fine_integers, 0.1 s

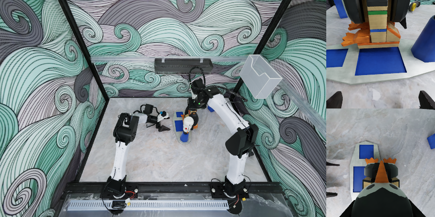R 439 -137 224, 47 3 -88, 6 -100 0, 57. L 433 24 39, 1 -93 -37, -100 -1 0, 98. Camera -138 68 869, 66 -1 -75, 0 -100 0
43918,-13673,22448,-30351,-922,-7513,5747,43270,2433,3868,14930,-14787,10050,9755

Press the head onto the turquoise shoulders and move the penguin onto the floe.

45052,-12800,23345,-29848,-814,-8474,1580,43290,2439,3860,14564,-14673,10108,9820
